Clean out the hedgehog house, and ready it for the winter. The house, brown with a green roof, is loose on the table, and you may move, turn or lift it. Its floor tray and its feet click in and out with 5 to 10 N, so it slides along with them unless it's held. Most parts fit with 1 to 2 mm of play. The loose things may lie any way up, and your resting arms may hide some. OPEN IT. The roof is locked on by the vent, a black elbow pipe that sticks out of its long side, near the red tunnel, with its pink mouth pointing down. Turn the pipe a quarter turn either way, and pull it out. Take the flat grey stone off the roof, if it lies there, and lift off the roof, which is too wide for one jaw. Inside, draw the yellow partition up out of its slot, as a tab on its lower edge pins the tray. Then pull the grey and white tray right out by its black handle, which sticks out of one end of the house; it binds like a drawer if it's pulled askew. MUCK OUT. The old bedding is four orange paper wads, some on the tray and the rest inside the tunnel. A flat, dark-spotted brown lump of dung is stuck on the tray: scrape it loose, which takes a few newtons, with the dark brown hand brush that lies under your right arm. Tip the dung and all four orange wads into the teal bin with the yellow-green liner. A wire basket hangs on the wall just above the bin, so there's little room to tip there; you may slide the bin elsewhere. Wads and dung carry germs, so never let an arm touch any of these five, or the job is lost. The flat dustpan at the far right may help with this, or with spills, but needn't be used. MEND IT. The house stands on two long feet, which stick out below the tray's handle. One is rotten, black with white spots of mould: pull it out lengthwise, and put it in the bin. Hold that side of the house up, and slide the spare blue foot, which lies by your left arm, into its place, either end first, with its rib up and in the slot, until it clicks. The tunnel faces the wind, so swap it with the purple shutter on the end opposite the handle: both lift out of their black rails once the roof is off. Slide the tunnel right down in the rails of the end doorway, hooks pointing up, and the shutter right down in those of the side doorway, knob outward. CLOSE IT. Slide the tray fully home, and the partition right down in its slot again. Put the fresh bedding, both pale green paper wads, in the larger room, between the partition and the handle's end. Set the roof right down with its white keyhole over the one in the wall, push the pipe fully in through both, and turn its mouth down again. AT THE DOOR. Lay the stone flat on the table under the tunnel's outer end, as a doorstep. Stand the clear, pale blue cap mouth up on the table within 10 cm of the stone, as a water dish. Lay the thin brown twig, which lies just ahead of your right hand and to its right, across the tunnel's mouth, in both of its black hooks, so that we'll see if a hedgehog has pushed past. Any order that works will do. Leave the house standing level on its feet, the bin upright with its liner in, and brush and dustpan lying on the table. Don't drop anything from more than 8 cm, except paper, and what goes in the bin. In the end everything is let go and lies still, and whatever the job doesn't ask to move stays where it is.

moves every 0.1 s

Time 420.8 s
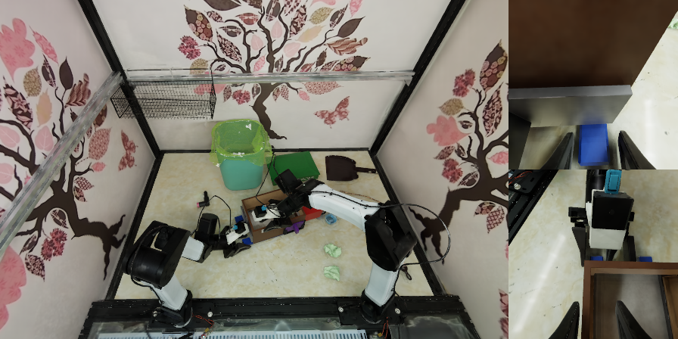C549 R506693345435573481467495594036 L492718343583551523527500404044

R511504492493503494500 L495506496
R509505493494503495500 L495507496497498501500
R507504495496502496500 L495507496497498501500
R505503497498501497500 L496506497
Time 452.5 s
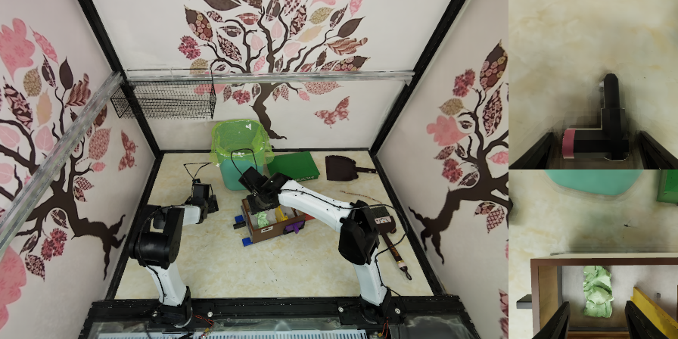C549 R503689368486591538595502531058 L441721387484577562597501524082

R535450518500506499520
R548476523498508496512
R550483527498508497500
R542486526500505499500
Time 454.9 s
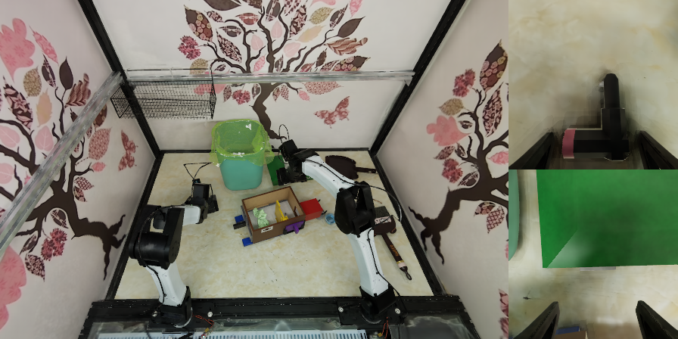C549 R537705407495593536599499516074 L441721387484577562597501524082

R499507510
R499506509
R499503508
R499499507
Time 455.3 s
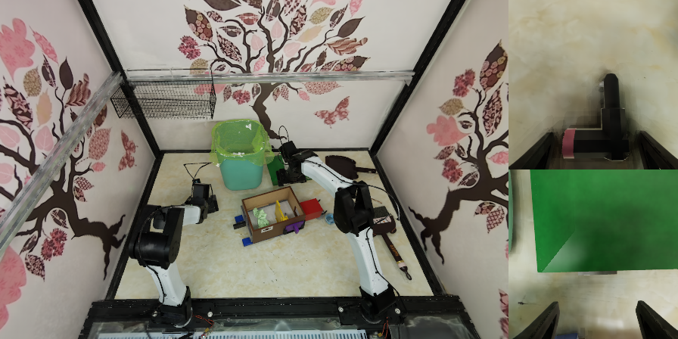C549 R537707407495593535599499516074 L441721387484577562597501524082

R498497507502498501500
R499497507502498501500
R499497506
R499497505
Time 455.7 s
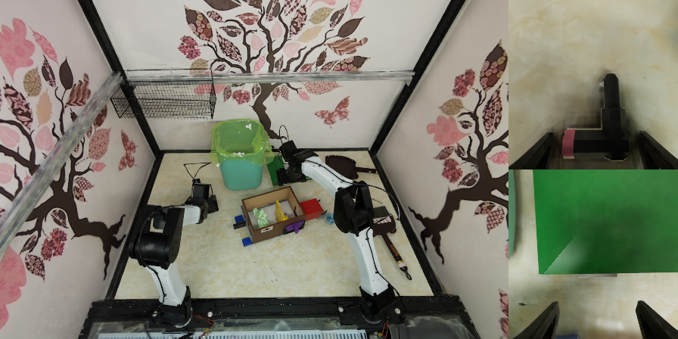C549 R537707408494593536599500517074 L441721387484577562597501524082

R499498504
R499500502
hold
hold
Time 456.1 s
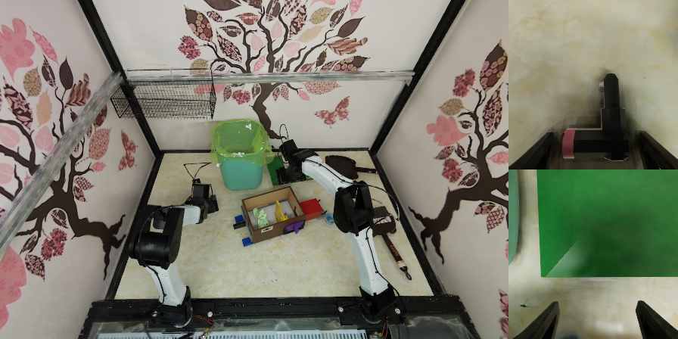C549 R536707409493593537598500518074 L441721387484577562597501524082

hold
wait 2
R501509504
R501517507
R501517507
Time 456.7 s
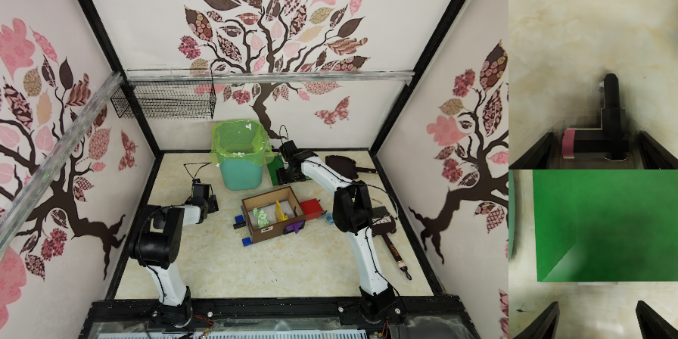C549 R537710410494593537598500518074 L441721387484577562597501524082

R501518506
R500513505
R499512505
R500514504
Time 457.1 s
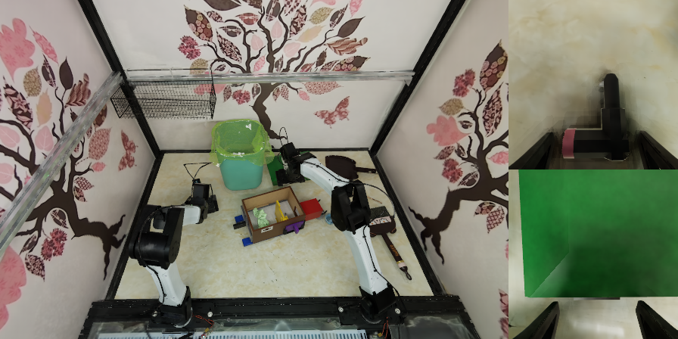C549 R537713412493592538598500517074 L441721387484577562597501524082

R500514501
R501514500
R501512500
R501513500
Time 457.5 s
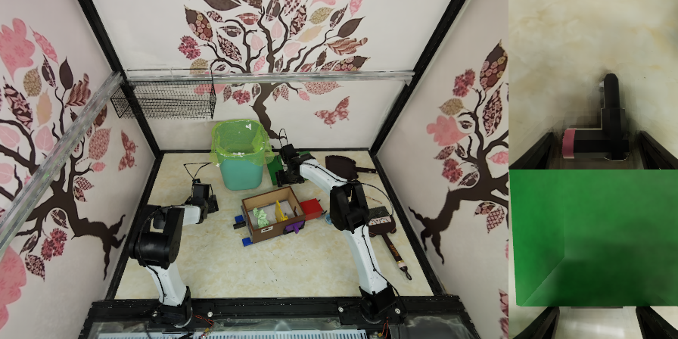C549 R536716413493592537598500517074 L441721387484577562597501524082

R501515500
R501514499
R501512499
R502510498
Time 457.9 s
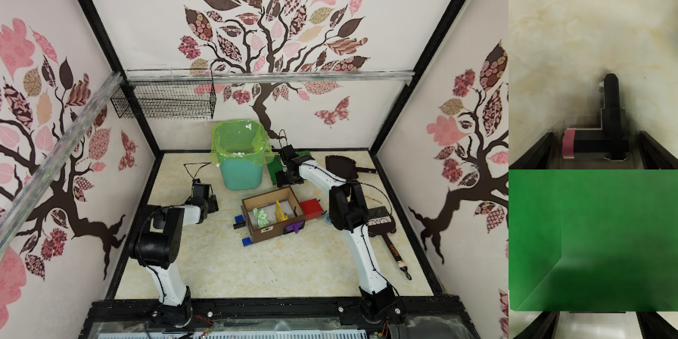C549 R536717414493592538598500518074 L441721387484577562597501524082

R502508497
R502508497
R502508497
R502506497
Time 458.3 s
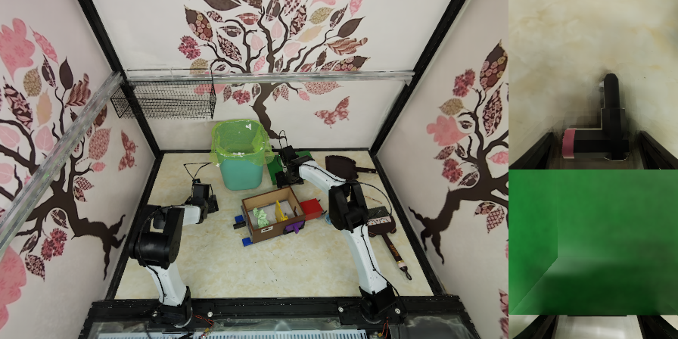C549 R536719414493592538598500518074 L441721387484577562597501524082

R502504497
R501502498
R500501498
hold
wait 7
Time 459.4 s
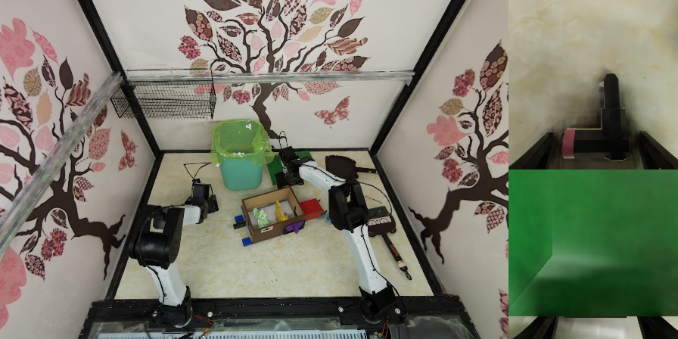C549 R537719413493593537598500518074 L441721387484577562597501524082

R501500499499500500460
R501500499500500500460
R500500500500500500460
R500499500500500500460
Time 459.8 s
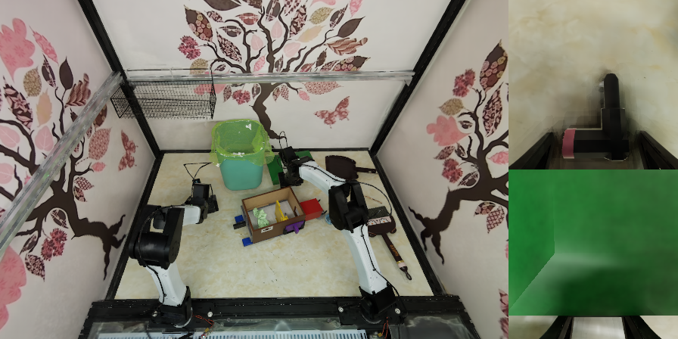C549 R537719413493593537598500518046 L441721387484577562597501524082

R500500500500500500460
R500500500500500500460
R500488500
R501476500
R503454497501501500490
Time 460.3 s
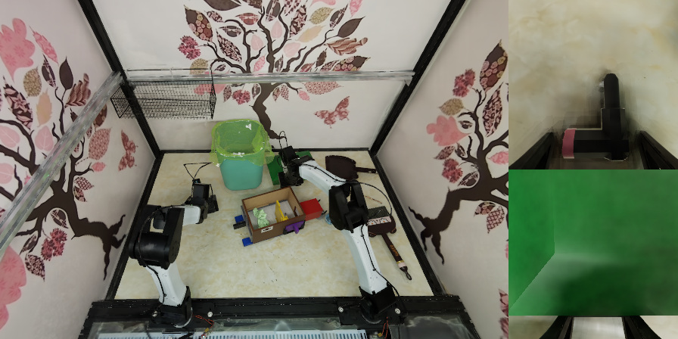C549 R537718412494594534598500518046 L441721387484577562597501524082

R505435497504501501490
R508419492507502502490
R506424496509502503490
R508408492512502505490
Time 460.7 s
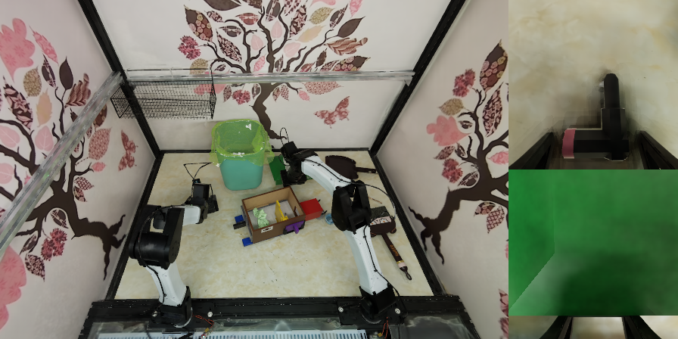C549 R539709407496595530598499518046 L441721387484577562597501524082

R505422499513502505490
R508423484511504506490
R511425470507506506490
R511435459503507506490
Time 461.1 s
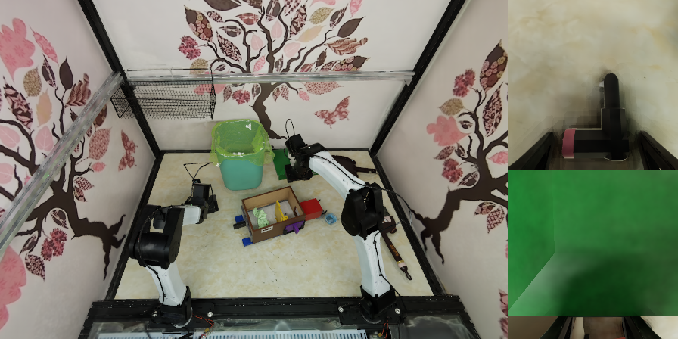C549 R542694400494595532599501515046 L441721387484577562597501524082

R507440458502507507490
R504451458500507507490
R500464469501505506490
R497471467499504505490
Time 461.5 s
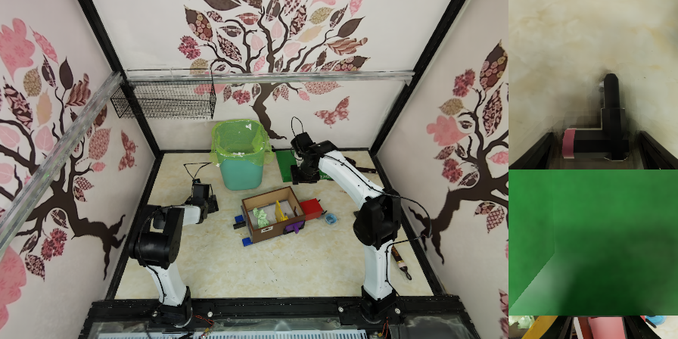C549 R544685389492596528599505510046 L441721387484577562597501524082

R496474464498504505490
R496472456497505505490
R497471467500504505490
R495471467501503504490
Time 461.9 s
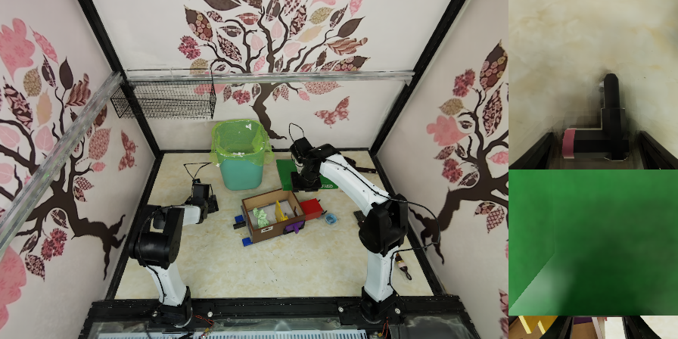C549 R542683377492598520600507507046 L441721387484577562597501524082

R493474466500501503490
R491478457498500502490
R485478454500496501490
R481478455503493501490
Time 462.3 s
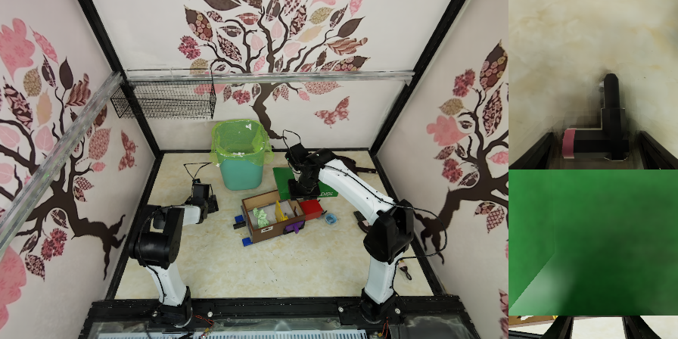C549 R538681365492599514599507510046 L441721387484577562597501524082

R480478459506491501490
R476480465510489500490
R475482470513487498490
R479483481514490499490
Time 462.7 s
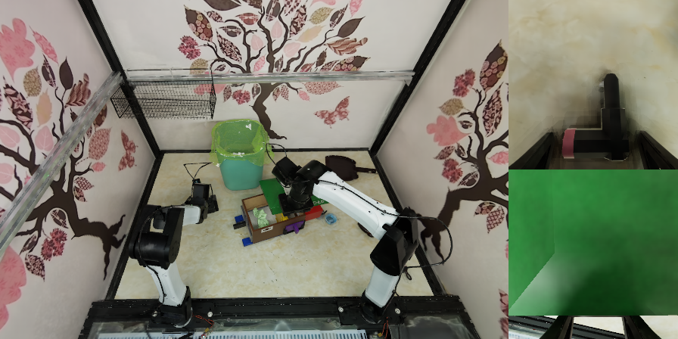C549 R529680351492599514597504526046 L441721387484577562597501524082

R476484485517491499490
R474484488520493500490
R474483490521494501490
R470483487523498503490
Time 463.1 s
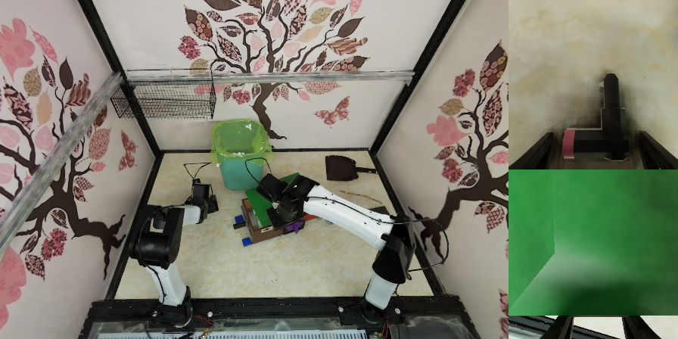C549 R520682343494597522592497539046 L441721387484577562597501524082

R472483490523503504490
R476482493523507505490
R482480500521508506490
R488485506519510506490
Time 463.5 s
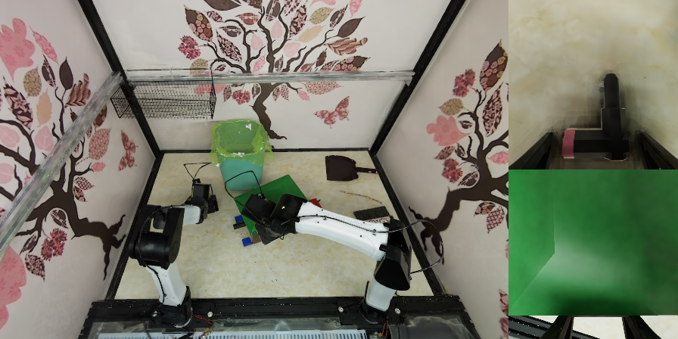C549 R512683336494594534591491540046 L441721387484577562597501524082

R493490509517510506490
R494493508515510506490
R494493508513508506490
R495491509512507506490
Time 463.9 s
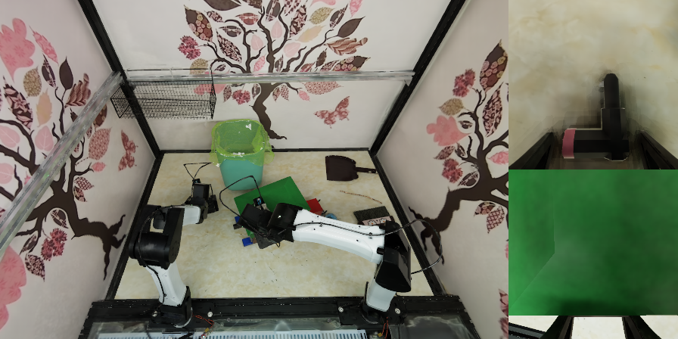C549 R510685335495592539593490534046 L441721387484577562597501524082

R496491511511505506490
R498493511510504505490
R498493511510504505490
R498492511510504505490
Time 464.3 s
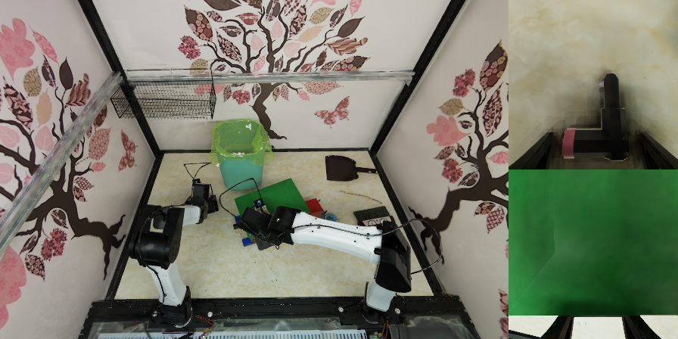C549 R510688335496591540594490533046 L441721387484577562597501524082

R497489511510503505490
R497486511510503505490
R498484510509503504490
R499484510509503504490
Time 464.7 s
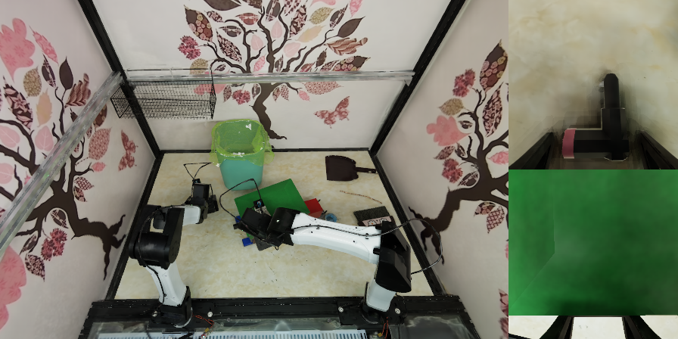C549 R510689335495591541594490533046 L441721387484577562597501524082

R499484510509503504490
R499484510509503504490
R500485509508502504490
R500486506507502503490
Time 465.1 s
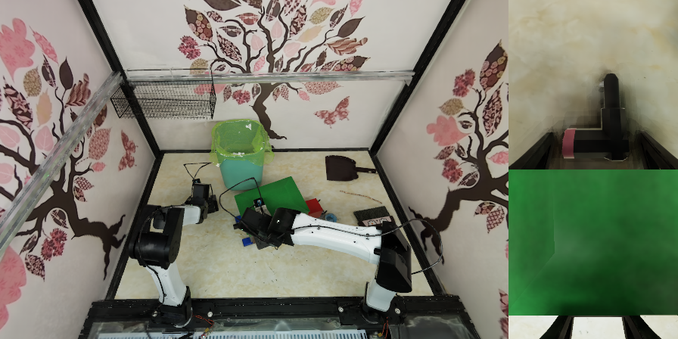C549 R510688337494589545595490531046 L441721387484577562597501524082

R501489504505501502490
R500493502503501501490
R500498501
hold
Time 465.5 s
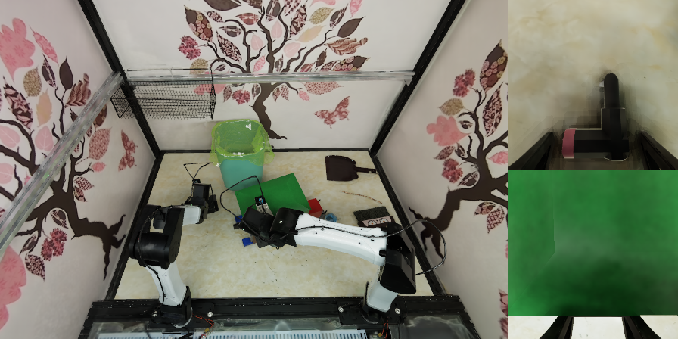C549 R510685338494587549595491529046 L441721387484577562597501524082

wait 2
R500504499
R499507498
R499509498
R500512497
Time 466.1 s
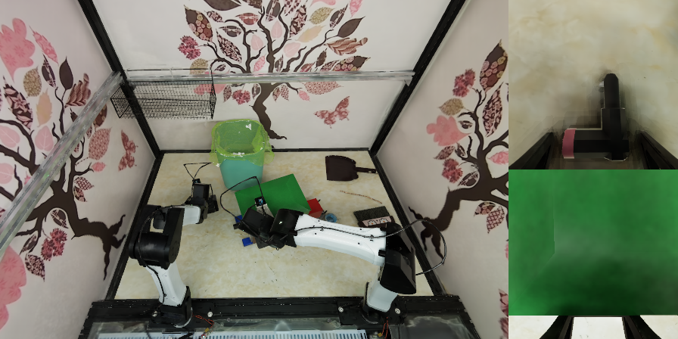C549 R510686337493587549595491529046 L441721387484577562597501524082

R500512497
R500512497500499501490
R499509498
R500506502
